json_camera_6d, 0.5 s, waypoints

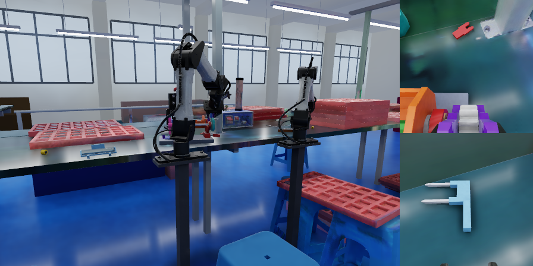R 677 -79 1725, 0 39 92, 100 -7 3, 29. L 61 -94 1348, -13 56 82, 99 -2 17, 35. Camera 288, 0 -98 -18
{"right": {"position": [0.677, -0.079, 1.725], "rotation": [-0.075, -0.919, 0.387, 0.997, -0.068, 0.032], "gripper": 0.029}, "left": {"position": [0.061, -0.094, 1.348], "rotation": [-0.113, -0.826, 0.552, 0.986, -0.023, 0.167], "gripper": 0.035}}

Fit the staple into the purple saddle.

{"right": {"position": [0.677, -0.063, 1.768], "rotation": [-0.078, -0.925, 0.371, 0.997, -0.071, 0.034], "gripper": 0.037}, "left": {"position": [0.060, -0.088, 1.345], "rotation": [-0.099, -0.808, 0.581, 0.987, -0.006, 0.160], "gripper": 0.000}}
